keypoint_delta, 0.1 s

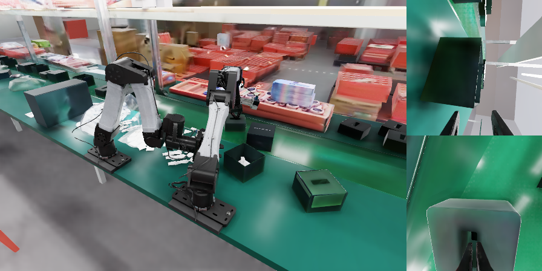R 162 498 1002, 19 96 19, -6 20 -98, 7. L 54 465 662, 97 18 -13, 18 -98 -3, 39. Camera 545, -1 52 86, 100 1 0

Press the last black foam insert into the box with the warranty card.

R501529508495499508494502492 L507504501502503500497511500
